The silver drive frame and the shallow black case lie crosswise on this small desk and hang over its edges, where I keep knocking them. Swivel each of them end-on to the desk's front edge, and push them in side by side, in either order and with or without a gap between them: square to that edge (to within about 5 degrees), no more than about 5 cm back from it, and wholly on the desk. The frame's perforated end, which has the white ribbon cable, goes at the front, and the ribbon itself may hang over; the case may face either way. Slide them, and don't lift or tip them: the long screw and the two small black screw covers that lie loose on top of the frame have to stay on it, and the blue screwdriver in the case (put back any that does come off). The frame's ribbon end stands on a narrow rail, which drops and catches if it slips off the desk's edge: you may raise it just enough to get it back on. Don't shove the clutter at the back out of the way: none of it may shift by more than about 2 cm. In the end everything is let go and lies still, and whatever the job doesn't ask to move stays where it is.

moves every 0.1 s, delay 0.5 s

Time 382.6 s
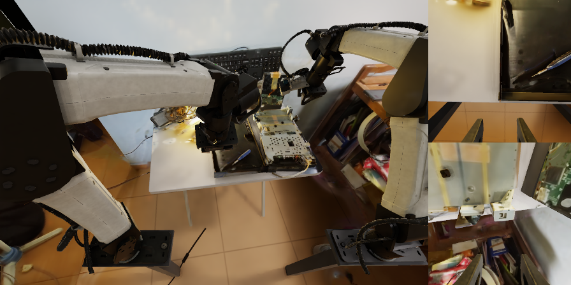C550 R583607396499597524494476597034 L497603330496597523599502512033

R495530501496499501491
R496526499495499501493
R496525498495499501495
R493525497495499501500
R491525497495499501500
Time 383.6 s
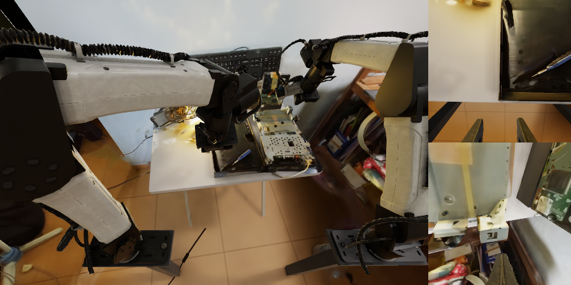C550 R581614400499596527493473596000 L497603330496597523599502512033

R499523497494500500500
R499523497495500500500
R499522497495500500500
R499518498496500500500
R499517498496500501500
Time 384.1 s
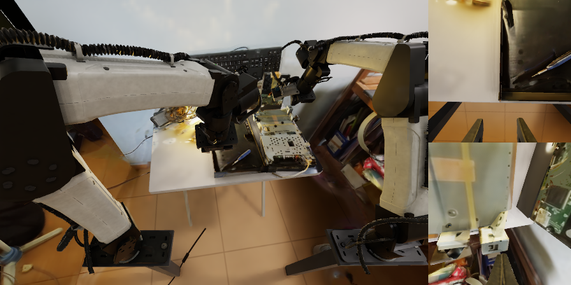C550 R579614399498596527493473596000 L497603330496597523599502512033

R499517498496500501500
R499517497496500500500
R499517497496500500500
R499517496496500500500
R499516496496500500500
R499516495496500500500
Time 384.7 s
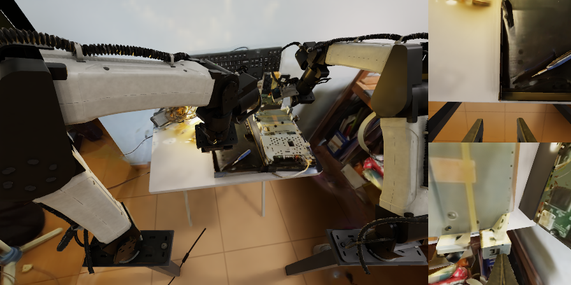C550 R579615399498597526493474596000 L497603330496597523599502512033

R499516495496500500500
R499516495496500500500
R499516496496499500500
R499506496496499500500
R499495497495500500500
R504494496495500500500
R509493494496499500500
R516496490496499500500
R520497489496499500500
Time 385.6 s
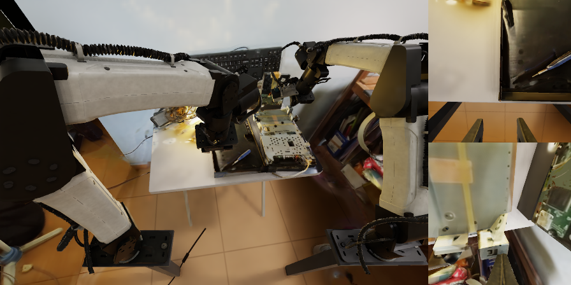C550 R578615400498596526494474596000 L497603330496597523599502512033

R519498489496499501500
R520502489496499500500
R520505488496500498500
R519508488497500497500
R519509487496500497500
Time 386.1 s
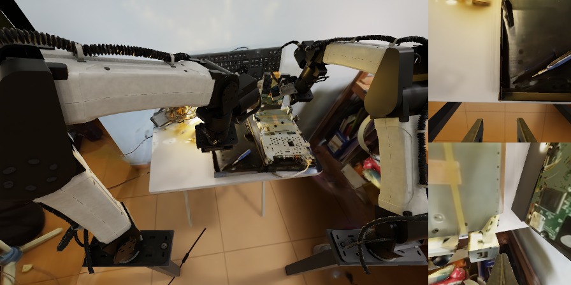C550 R578615402497596526493474596000 L497603330496597523599502512033

R515506484495500497500
R512504483494499497500
R512505482494499497500
R512504481494499497500
R512503481493499497500
